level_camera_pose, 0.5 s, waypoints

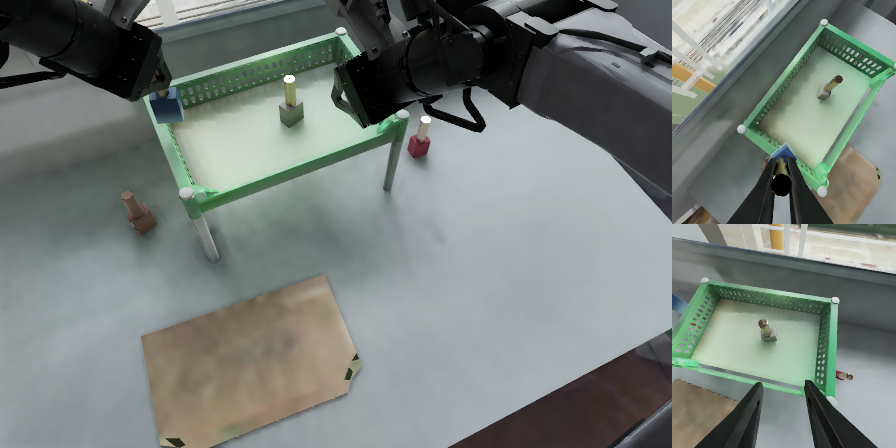R 34 395 415, -43 73 53, 78 1 63, 45. L -187 371 402, 26 83 49, 88 1 -47, 14. Camera 629, 3 86 51, 100 -3 0
R508599354457573553578501563045 L453593351526583549588501453014

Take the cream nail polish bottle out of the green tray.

R500599356458574553579501561045 L445583348530581550586500449000
